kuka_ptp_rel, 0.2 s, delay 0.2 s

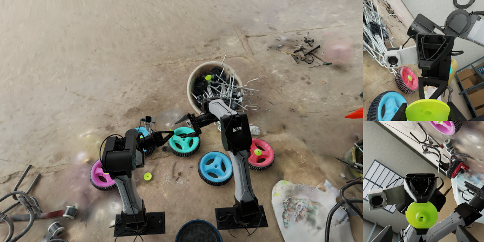R joints 10 138 107 -80 -77 31, 381 22 328, -25 94 -21, -74 -33 -59, 69. L joints 2 114 34 76 70 -49, 364 68 330, 38 -93 -3, -54 -25 80, 44. Camera -130 34 1160, 56 -2 -83, -6 -100 -1

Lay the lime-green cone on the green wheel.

R: PTP_REL {A1 0.23, A2 -0.36, A3 -0.61, A4 1.10, A5 -0.21, A6 0.81}
R: GRIP(70.8)
L: PTP_REL {A1 -0.03, A2 -0.22, A3 0.00, A4 -0.06, A5 -0.21, A6 0.02}
L: GRIP(37.4)
